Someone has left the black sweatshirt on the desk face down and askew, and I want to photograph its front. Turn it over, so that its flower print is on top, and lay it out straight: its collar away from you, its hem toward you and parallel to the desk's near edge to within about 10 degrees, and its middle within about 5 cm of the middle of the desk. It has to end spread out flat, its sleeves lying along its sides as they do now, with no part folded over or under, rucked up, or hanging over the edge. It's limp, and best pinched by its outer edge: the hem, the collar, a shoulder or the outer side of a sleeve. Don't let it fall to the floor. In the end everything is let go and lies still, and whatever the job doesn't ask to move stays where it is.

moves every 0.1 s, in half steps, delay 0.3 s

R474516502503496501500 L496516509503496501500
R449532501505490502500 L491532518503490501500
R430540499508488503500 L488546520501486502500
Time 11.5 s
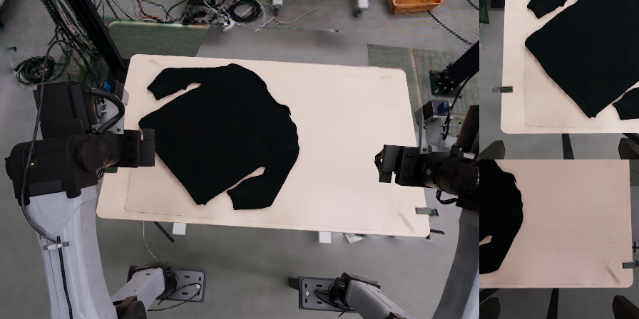C570 R581640301501588547600502493092 L445640311503587548600499496092

R451524496507494501500 L492530506501490502500
R451524496505496502494 L492528506504488503494
R445530501508496503494 L491530513506488504494
R430540499508494503500 L489540514505486502500
R455526496505498502500 L494530505503490501500
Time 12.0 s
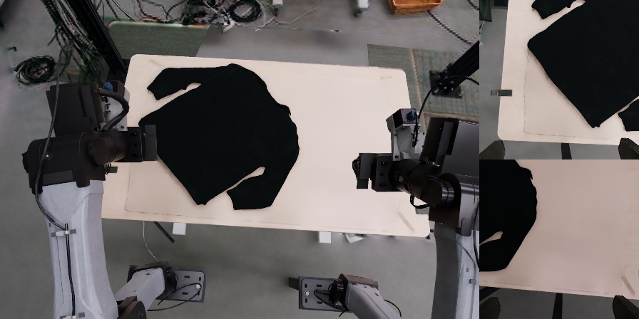C570 R571646302496587549600504502091 L443647316500587550600499501091

R458526497505500502500 L493528504503488501500
R449530501508498503500 L490528512506486504500
R432540498508492503500 L489538514506486504500
R456528497 L494528505502488504500
R457526499505500502493 L492528506502488504493
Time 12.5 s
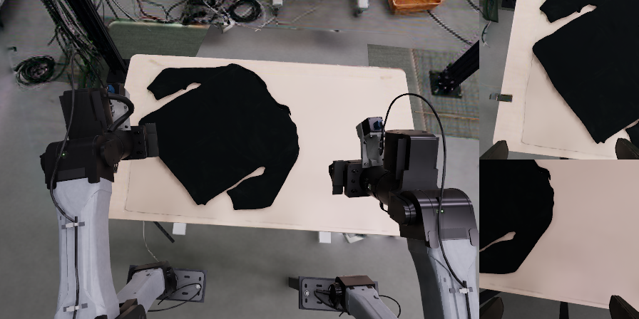C570 R559653302491585553599504510087 L441654321496585552600500508087

R450530503510498502493 L489532514506486504493
R435540499508494503500 L488546517504486503500
R461528497 L492536506499488503500
R459526498505500502500 L491536509499488503500
R448530504510496502500 L488542517501486502500
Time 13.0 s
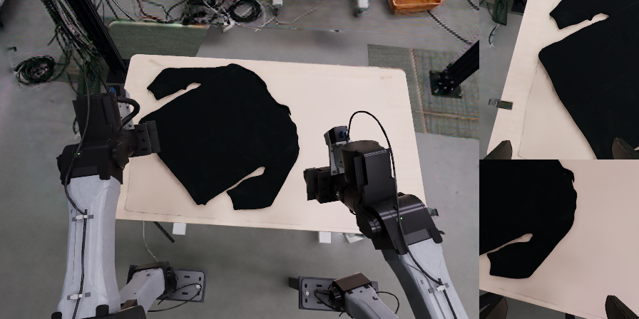C570 R546661303485582556598505518080 L439661325491583555599501516081

R433542500510492502500 L488556520501486502500
R459530498 L491546509496488502500
R460532500504498500494 L493546508496488502494
R449536505507498501494 L490544516501486502494
R434548502505494502500 L488556520499486503500
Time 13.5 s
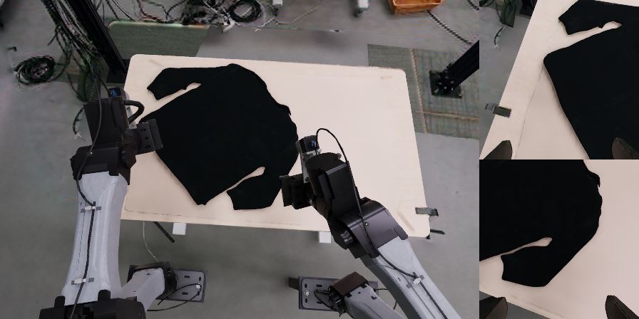C570 R533668302479579558596506526080 L437668329486581557597501523081

R459538498 L491546509496488502500
R460536500504498498500 L491546509497488504500
R448534504507496501500 L489544514502486504500
R434548502507492501500 L487556518500484504500
R459540498 L490548507496488502500
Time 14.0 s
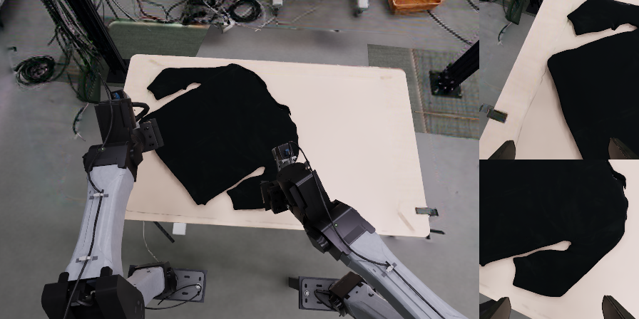C570 R522676303475576560594506532075 L435675333481580557595501530075

R459538498504496498493 L490546507496488502494
R447536502507494501493 L489544514501486502494
R433546500508490498500 L487554518500484504500
R460540496503496496500 L491548504496488502500
R461538497504496498500 L491546504497488504500
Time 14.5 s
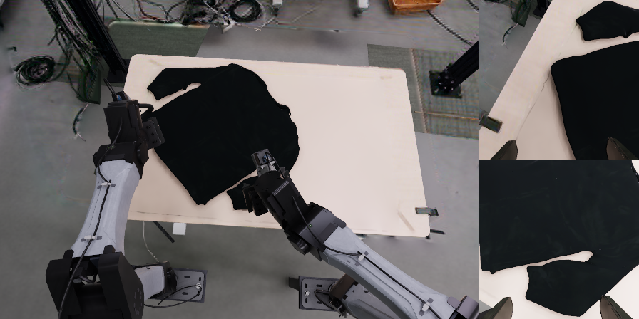C570 R510682304469572562592506539070 L433682338476577559593500537071

R448536504507494501500 L488544513500486504500
R433548500508490498500 L488556515500484504500
R457542495504494496500 L491550504496488502500
R458538497505494497494 L491548504496488502493
R447536502509492500494 L488544513500486504493
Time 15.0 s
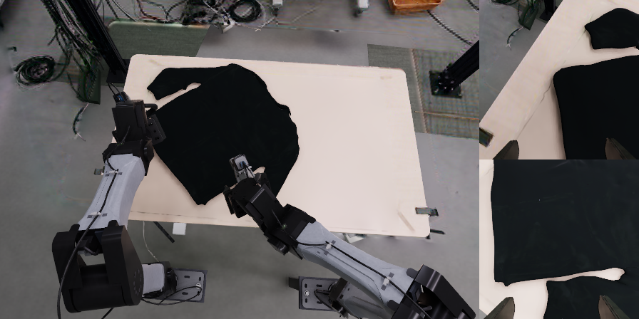C570 R499689304464569563589506545069 L431688343471575559590500544070

R435548499508488498500 L486554516500484504500
R455536496504492496500 L491546504497488504500
R449528501508492498500 L491544504497488504500
R433520509513490503500 L489544510502486504500
R423528507512488501500 L489552514500484504500
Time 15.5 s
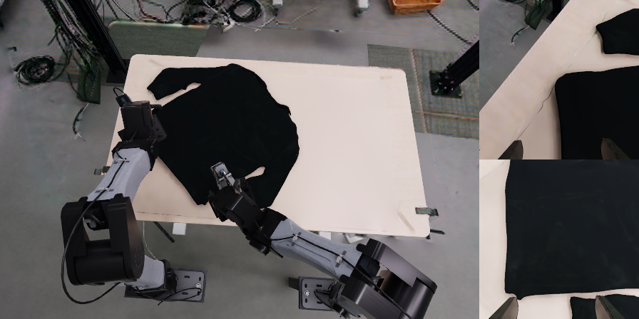C570 R487700303459567562585504552063 L429698347466574558586500551063

R440518505509490500500 L492544506497488504500
R444506508511492504494 L492534506499488503494
R445498510512492505494 L490522512504490503494
R446502509511492504500 L492522511502490504500
R454502507510494502500 L492520511502492504500
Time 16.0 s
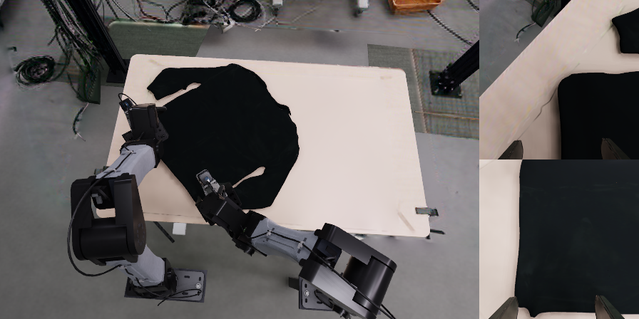C570 R478709303456566561582502557062 L427707350461574555582501557062

R457498508508496503500 L493512513502492504500
R461494506508496503500 L496508513502494504500
R463494507508496503500 L496504513504494503500
R465494506508496503500 L496502515504494504500
R465494506508496503500 L496502515504494504500
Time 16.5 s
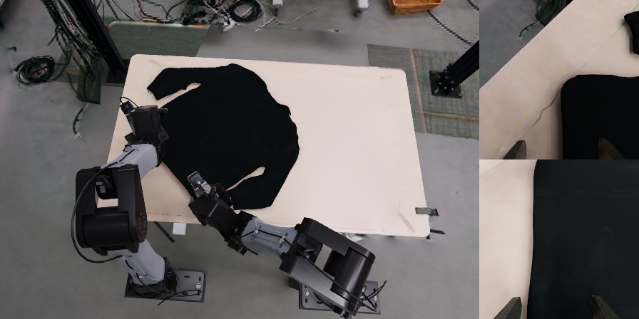C570 R471712304453564561579501561058 L425711351459573554580501560058

R465494506508496503500 L496504515504496504500
R470490506506498504500 L497500513
R474488506506498504500 L498498510
R477486507506500504500 L498496510
R479486506506500504500 L498496510
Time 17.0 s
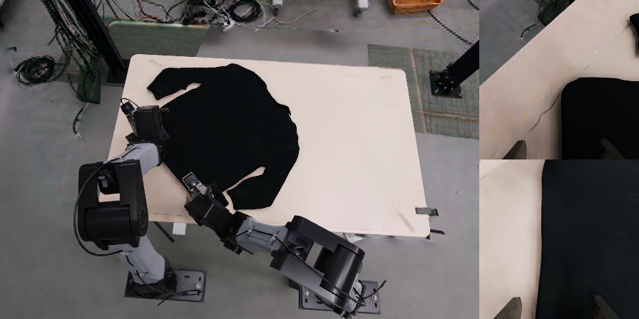C570 R468714304451563560578501562058 L425713352457573554578500562058

R479486506506500504500 L500496509
R479486506506500504500 L498496510
R484490504 L499496507
R493494504 L500496504
hold
hold
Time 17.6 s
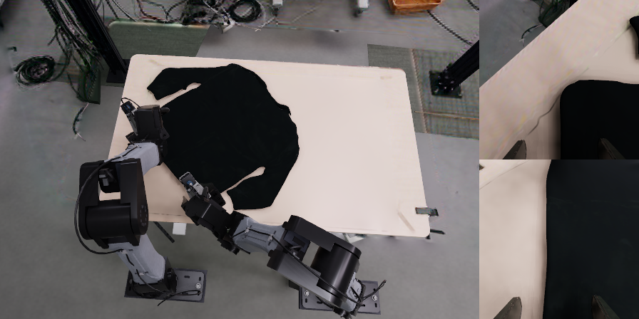C570 R466713304451562561578500563058 L425713353456572554578500563058

hold
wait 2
R495516498 L496516502
R490528498 L494530501
R491538496 L492538497497502499500
R493534495497502499500 L491538491495502498500
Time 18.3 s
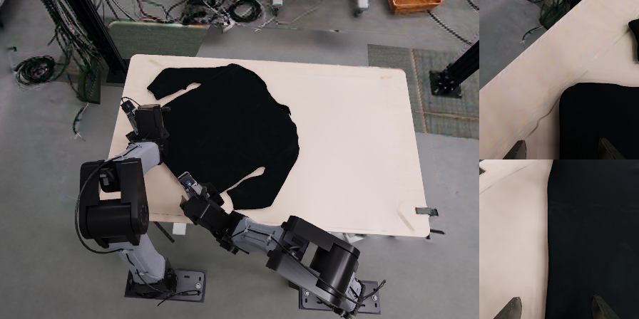C570 R465712305450560562578500562058 L425713354455571555578500563058

R492524497 L492534488495504498500
R492516497 L495532487493504499500
R498522496 L496534484493504499500
R504528494 L495536482493504499500
R505532493 L495536480492504497500
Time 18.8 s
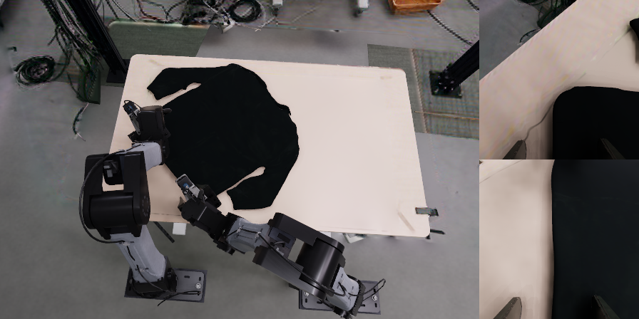C570 R463718305450560563578499563058 L424717356455569556578499563058

R506534490494502496500 L495538478490504498500
R508534489494502496460 L496536475488504499460
R510532488491500496460 L497534472488504499460
R508534485489498496463 L495536469486504498463
R512536483488498495481 L504536471485506496481
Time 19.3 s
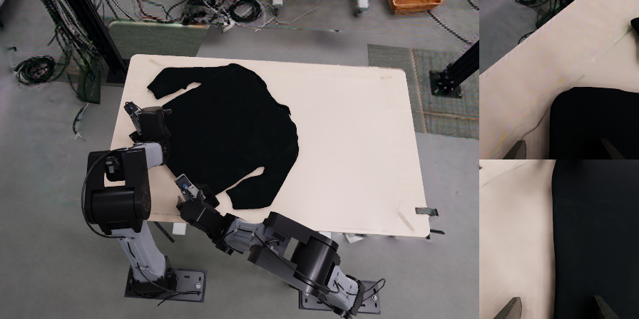C570 R462718306451557566579498561047 L424718357455568558578497563048

R514536484488498495491 L504536471487506496490
R513536482488498495491 L504534473488504495490
R514532484488498495491 L504532473490502494491
R512530485491498496491 L503530474490500494491
R512526487492498497491 L503526479491500496491
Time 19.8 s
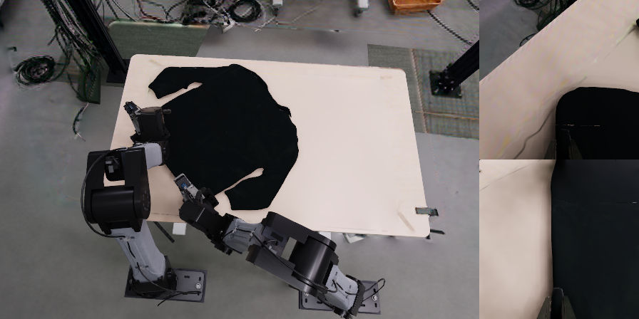C570 R461718306450556566579498561009 L423719357454568558579500562010

R512526487493498495491 L502522481492500497491
R512524489493498495491 L502520481492498497491
R511522490496498496491 L502518486495498498491
R509520491496500496491 L501514488
R510520493496500496491 L500512491
